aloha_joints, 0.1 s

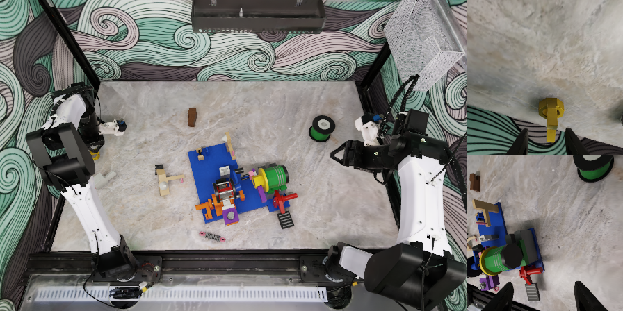R joints -19 73 69 -69 -32 -9, 269 -307 221, 42 41 -81, 0 -89 -45, 58. L joints 20 131 107 -68 -15 80, 400 485 53, -10 24 -96, -88 -48 -3, 37. Camera -90 0 890, 48 -1 -88, 0 -100 1
[0.343, 2.284, 1.870, -1.179, -0.264, 1.390, 0.39, -0.338, 1.275, 1.206, -1.203, -0.551, -0.150, 0.62]

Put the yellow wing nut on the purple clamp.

[0.346, 2.300, 1.831, -1.145, -0.271, 1.403, 0.39, -0.338, 1.275, 1.206, -1.203, -0.551, -0.150, 0.62]
